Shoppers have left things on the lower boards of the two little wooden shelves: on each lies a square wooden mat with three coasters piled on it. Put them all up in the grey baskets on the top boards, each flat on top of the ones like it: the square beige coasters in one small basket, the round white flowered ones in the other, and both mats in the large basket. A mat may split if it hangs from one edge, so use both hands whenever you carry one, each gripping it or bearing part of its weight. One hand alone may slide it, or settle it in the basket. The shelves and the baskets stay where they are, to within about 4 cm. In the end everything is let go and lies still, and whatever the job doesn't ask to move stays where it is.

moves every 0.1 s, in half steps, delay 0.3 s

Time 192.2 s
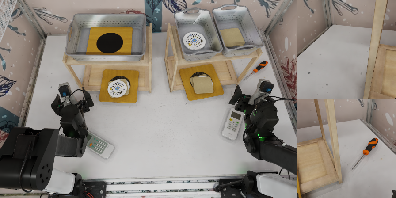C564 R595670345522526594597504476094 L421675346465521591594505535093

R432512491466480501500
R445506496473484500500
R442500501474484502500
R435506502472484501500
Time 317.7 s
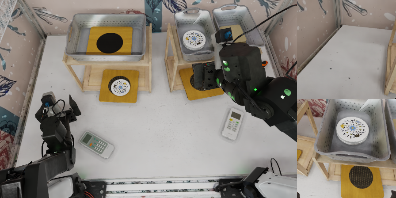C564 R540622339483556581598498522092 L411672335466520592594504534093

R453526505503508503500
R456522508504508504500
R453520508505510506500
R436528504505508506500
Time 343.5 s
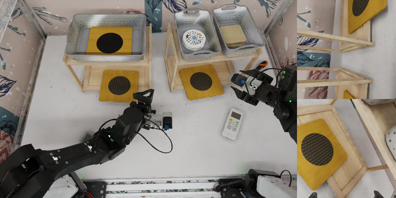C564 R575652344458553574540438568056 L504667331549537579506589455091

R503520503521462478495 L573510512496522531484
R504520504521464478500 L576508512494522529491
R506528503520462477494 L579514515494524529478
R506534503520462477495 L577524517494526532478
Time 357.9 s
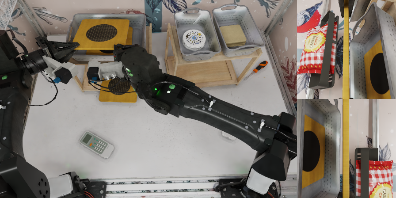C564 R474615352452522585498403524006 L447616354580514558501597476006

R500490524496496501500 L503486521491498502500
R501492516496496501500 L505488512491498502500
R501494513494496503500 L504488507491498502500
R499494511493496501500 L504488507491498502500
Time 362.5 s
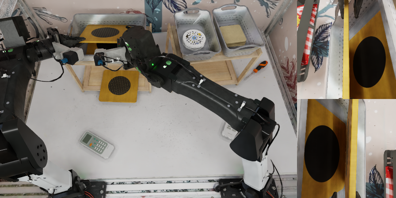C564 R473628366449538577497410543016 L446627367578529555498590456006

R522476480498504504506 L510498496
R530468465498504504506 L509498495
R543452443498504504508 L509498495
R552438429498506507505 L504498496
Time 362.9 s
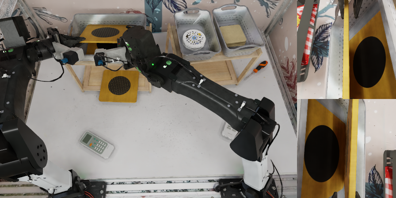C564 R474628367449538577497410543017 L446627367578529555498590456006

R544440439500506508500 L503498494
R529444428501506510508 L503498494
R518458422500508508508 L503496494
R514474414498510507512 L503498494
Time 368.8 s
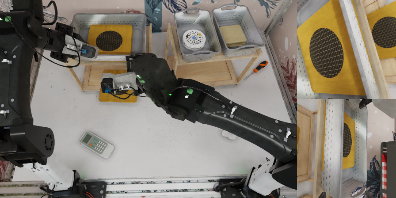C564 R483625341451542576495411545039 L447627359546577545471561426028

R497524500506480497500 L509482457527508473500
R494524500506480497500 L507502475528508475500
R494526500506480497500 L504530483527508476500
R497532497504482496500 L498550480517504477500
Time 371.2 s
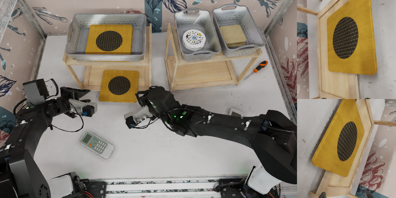C564 R488673337442555560463416540039 L441672339557557560490576436037

R497544503497494494500 L499540501496498496500
R498542504496494496500 L500542500496498496500
R498542504496494496500 L501542499495498494500
R498540504496494496500 L501534499495498494500
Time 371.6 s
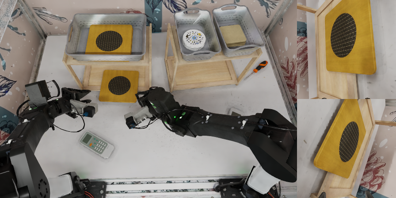C564 R488675338442554561463416540039 L441675341556556561490577437037

R499538501497494494500 L501528499495498494500
R497534500497494494500 L502524496493498495500
R499534501497494494500 L503524494493498495500
R497534500497494494500 L503524494493498495500
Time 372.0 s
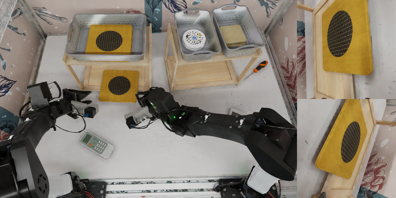C564 R488676338442554561463416540039 L440678341556556561490578438037

R499534501497494494500 L502526493493498495500
R500534500496494493500 L502526493492498494500
R500536500496494493500 L502526493492498494500
R500536500495494494500 L502524493492498494500
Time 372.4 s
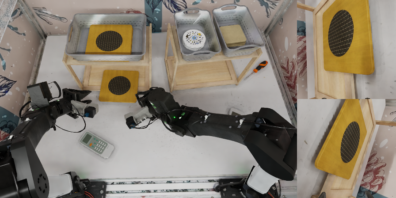C564 R488676338441554561463416539039 L440678341556556561490578438037

R500536500495494494500 L502526493492498494500
R500536500495494494500 L502526493492498494500
R500536500496496493500 L502526493492498494500
R500536500496496493500 L502524493492498494500
R500530500497496494500 L503524494492498494500
R500520500497496497500 L503520494493498495500
R500520500 L503516494496500496500
R500520500 L503516494
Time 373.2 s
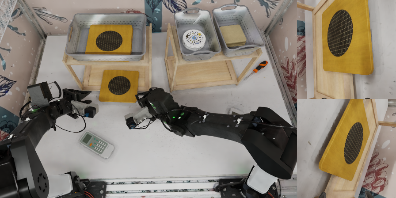C564 R488678338442555560462416540039 L440679341556556561491577437037

R500518500 L503516494
R500518500 L503516494
R500518500 L503516494
R500518500 L502514496
R500518500 L501506499
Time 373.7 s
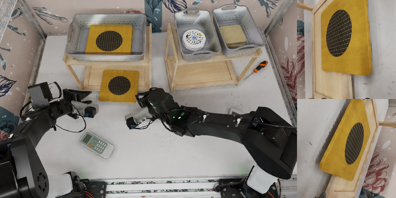C564 R488678338442555560462416540039 L440679341556556561491577437037

R500518500
R500514500
R500506500
hold
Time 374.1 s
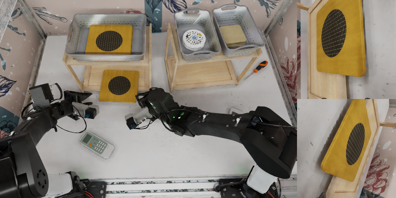C564 R488679338441556559462417540039 L440681341557557560492576436037

hold
hold
R493518504 L507516502501502501500
R488534508 L514534506504504504500
R482550510 L519550509505506506500
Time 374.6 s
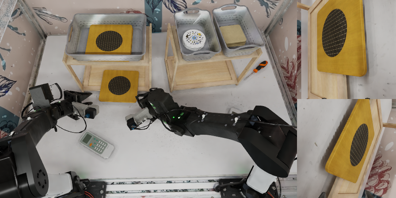C564 R488680338441556558461417540039 L440681341557557560492576436037

R481552512 L519550515509508510500
R474534518 L518536526515508514500
R469516525504500504500 L518522535518506516500
R463494531505500506500 L518510538518506516500
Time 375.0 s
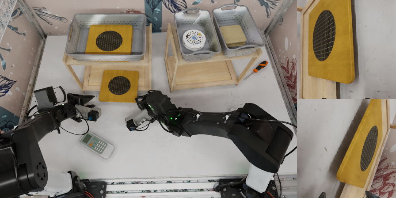C564 R487688339442558557459419541039 L442688340558557558491575435037

R461482535505500506500 L516502539516504518500
R466484531504500504500 L514498536515502516500
R467486529 L514496539513502515500
R470492527 L513494542513502515500
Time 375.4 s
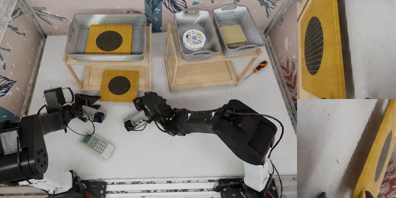C564 R484693341443558557459419541039 L447692343560556557485578439037

R472496525 L513494545513502515500
R484488518501502510494 L505478538518500505500
R494478511503504521494 L496466531521498497500
R500468506505504533489 L492458524525496489494
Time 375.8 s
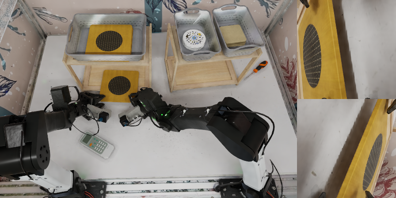C564 R479692346441556559461417540039 L451694345560556557480579443037

R500460503506506540492 L495456515525498483494
R497444506509508546488 L497454508524500479488
R493432507510508550492 L499448511527502476488
R491428508512508552489 L499446511530502476488
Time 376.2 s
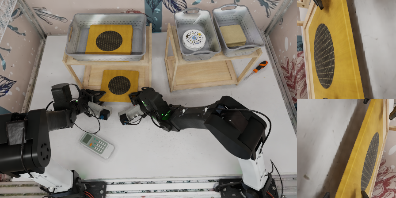C564 R480692347438551560467414539029 L451691348561550561482584449034

R494428508513508553492 L501444510530502476490
R494440508509506540491 L502452511525502483490
R493456507506504530493 L501460513519502491492
R493468507503502519494 L501472513513502496494
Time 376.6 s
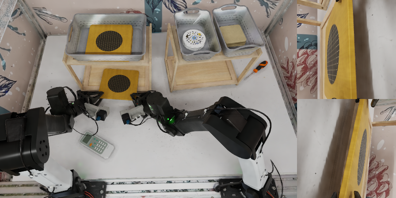C564 R480688347432537564485408537015 L450687348565537566493590456017

R494484500499502511495 L501486507506500497495
R496498498497500506495 L503496503499500499495
R497502497497500503495 L501502501497500500495
R497502497499500501495 L501502501497500500495
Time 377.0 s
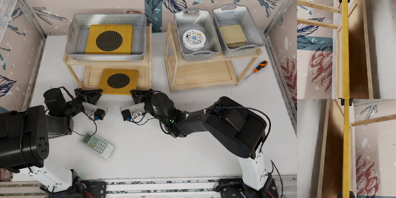C564 R480681348430524567499406533006 L450681349568527569497594466006

R496502496499500501504 L501502501497500500504
R497502497
hold
hold
R497502497
R497502497
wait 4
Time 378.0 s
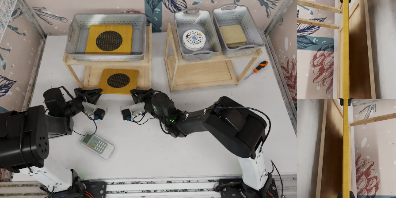C564 R480681349430524567500406533006 L450681349568526569498594466006

hold
hold
hold
hold
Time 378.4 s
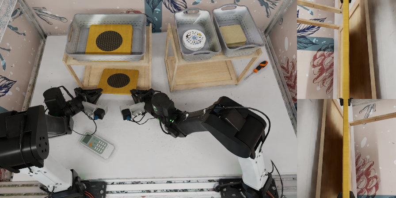C564 R480681349430523567500406533006 L450681350568527568498594466006

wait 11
R498486486 L501488486500498500500
R499472472501500499500 L500474473501498499500
R506458446503498497500 L506460446
R512446430506500497500 L515448433506502497500
R514446444507500496500 L514450447509504498500
R514440444510502496500 L517444450513504499500
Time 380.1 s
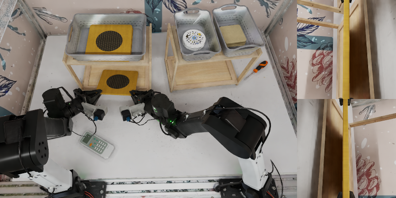C564 R480680346429524566501406535006 L450680347567528569498593464006

R516440440510502496500 L520444444513506499500
R516442440510502496500 L520444444514506498500
R517438439513502496500 L520442442514506498500
R519440434511502498500 L522442437511506498500
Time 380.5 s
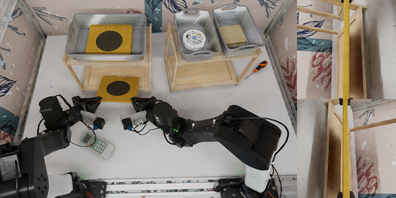C564 R481676336429525566501407536006 L452676336566530569498592462006

R519444437510500496500 L521448440511506498500
R517426439513500496500 L521432440511506498500
R517414439514500495500 L520420442513504496500
R515388451519498497500 L517392453517504498500
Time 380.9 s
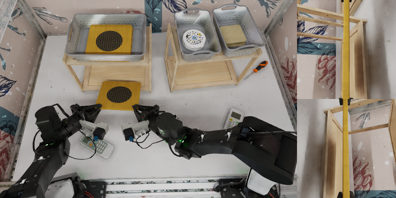C564 R484669325429523567502406534006 L454669326566528570498594465006

R512366468523496496500 L514370468521504497500
R508354485524496497500 L509354486524504500500
R505348490526496496500 L506346489526502498500
R503344492529494496500 L508344488528502499500
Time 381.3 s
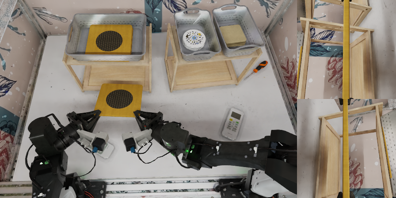C564 R486658316429521568501405530006 L456658317565524572499595470006

R505344490529494496500 L508344488528500499500
R492350510526494496500 L498350507528502499500
R484356528523494496500 L487356528526500498500
R473384551519496497500 L476384551520504498500
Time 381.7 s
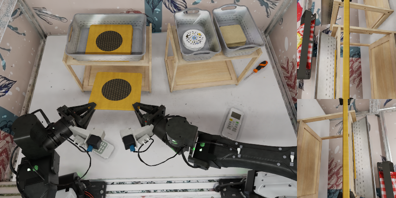C564 R486639315428515568501402522006 L457638315564518575499597478006

R467412562514496498500 L473410565516506499500
R467436559511496498500 L474432561514506501500
R470440562510494499500 L477436564513506502500
R470438565510494499500 L478432565514506504500
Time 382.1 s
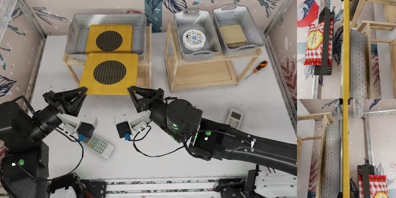C564 R483622321428511569499401516006 L454622320563513577500599483006

R471440561510494499500 L480432561515506502500
R480448567507494499500 L485442567513506502500
R485454570503494500500 L491452573507506502500
R490454563504492502500 L495450566508504503500
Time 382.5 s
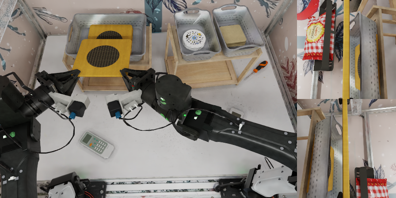C564 R478617333429513569499402518006 L449618332563515576501598480006

R494460565501492501500 L499456574506504503500
R498466569499492501500 L505464577501504501500
R498468564499492501500 L505464571503504503500
R498476558494490500500 L505474565499504501500
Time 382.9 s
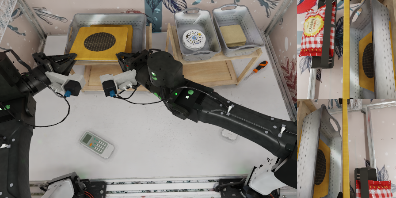C564 R475616344429516569499402522006 L446616344563518575501597476006

R500478548494492500500 L504478555499504501500
R502476544494492500500 L506476551499504501500
R502478536496492501500 L508476544500504500500
R502474523500492500500 L508474530
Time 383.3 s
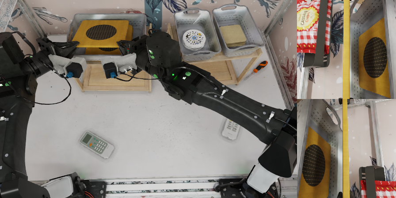C564 R475617356429521567499404529006 L445617356563524574501595469006

R502476514499494501500 L506476522504504502500
R504478510499494501500 L505478517501504501500
R506478513499496501500 L506476519503506503500
R505480512499494501500 L506480519501506501500
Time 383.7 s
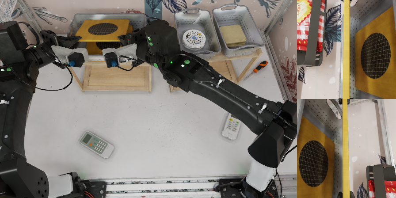C564 R475619362429527565499407537006 L446619362563530572501592461006

R502482511499494501500 L505482517503506500500
R502482511499494501500 L506484519503506500500
R502478509501494501500 L506480516504506502500
R504472507504494502500 L508474515508506500500
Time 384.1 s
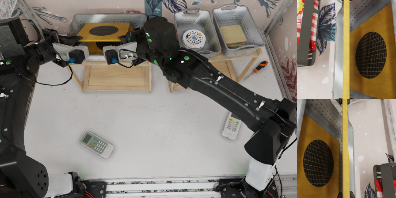C564 R475621364429531563499410543006 L446621363563535569500589455006

R504466504510494502500 L508468512513506499500
R504464504511494501500 L507468510514506501500
R503466503511494501500 L507466510516506499500
R503464503511494501500 L507468510516506499500
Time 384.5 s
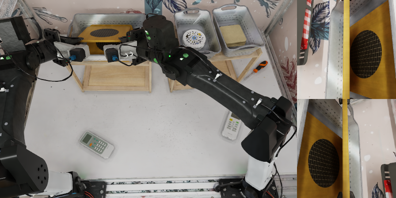C564 R475623365428534561499412548006 L445623364563539567500586450006

R504466504511494501500 L507468510516506499500
R504466504511494501500 L507468510516506499500
R504464504513496502500 L507468510516506499500
R503466503513494502500 L507468510516506499500
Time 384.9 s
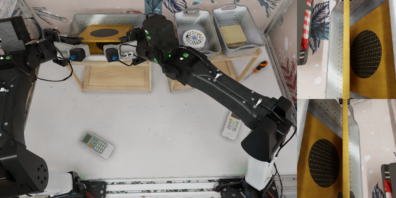C564 R475623365428534561499413548006 L446623364563539567500586450006

R503464503513494502500 L507468510516506499500
R504466504511496501500 L507468510516506499500
R504466504511496501500 L507468510514506501500
R504464504513496502500 L505468509514504501500
R503466503511494501500 L505472506513504499500
R504470502511494501500 L503474503513504499500
R503470500511494501500 L503474503513504499500
R503470500511494501500 L503476503513504499500
R503470500511494501500 L503476503513504499500
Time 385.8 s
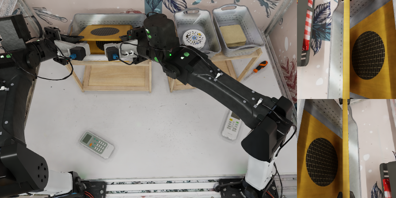C564 R476622365429534561500412548006 L446622365563538567500587451006

R503470500511494501500 L503476503513504499500
R503470500511494501500 L503476503511504501500
R503472500510494502500 L503476503511504501500
R501474499508494500500 L504480502510504499500
R499476496507494502500 L503482500507502499500
R499478496506496500500 L503484500507502499500
R499482496506496500500 L503486500506502500500
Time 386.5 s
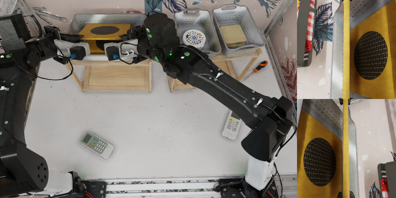C564 R476622365428533562500412547006 L446621365563537568500588452006

R499482496506496500500 L501486499
R500484497504496502500 L501488499
R500484497504496502500 L501488499
R503496500504496502500 L503498500
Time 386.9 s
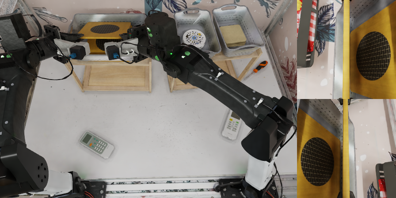C564 R476621366428532562500411546006 L446621366564536568499588453006

R503508503504494502500 L504508502
R504514504504494502500 L506514503
R503522500504492502500 L508522503503500500500
R504522502504494502500 L508524503
R506520500504494502500 L511520503503498500500
R506510497503494500514 L510510502
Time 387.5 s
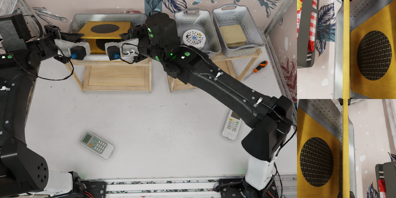C564 R476622367427531561500411545006 L446621366563536569499589455006

R503502494503494500510 L507504499
R505498493501498501506 L506502497
R507496499 L503502497
R509496498 L502502496
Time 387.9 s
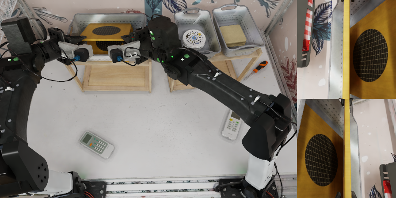C564 R476625368426530560499410544013 L447624367563536569500589454006

R510496499 L502504496
R523490487497504503506 L502504496
R535482476497504503506 L502504496
R557470459497504503508 L502502496
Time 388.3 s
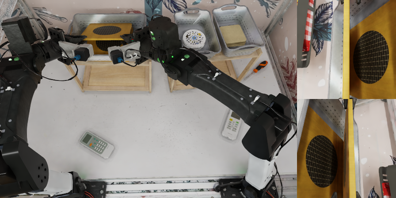C564 R476625367425529559498409542017 L447624367563535569500589454006

R572458446 L500502497
R562456452 L496502498
R544460441497504503507 L494502497
R526472431497504503507 L494502497504498504500
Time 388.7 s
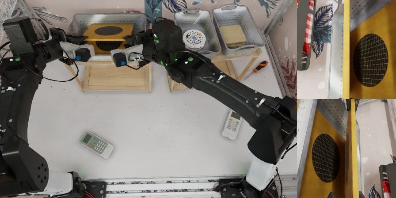C564 R479625364425530559497409542025 L449624367564535568500589455006

R520486417496506501511 L494502497504498504500
R514482417497506503508 L494502497504498504500
R516476437498510504505 L494502497504498504500
R523476471497514506500 L497502497504498504514
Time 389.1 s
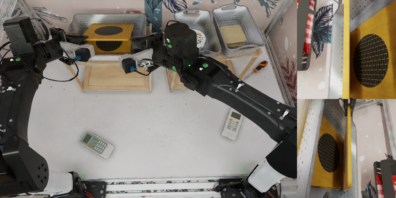C564 R484621355424530557496409542033 L449624367564535568500589454006

R524484494496516504500 L497502497504498504510
R524490503494514505500 L496502496503498506506
R523492501494512505500 L494502497503498506500
R521492500494512505500 L494502497503498506500
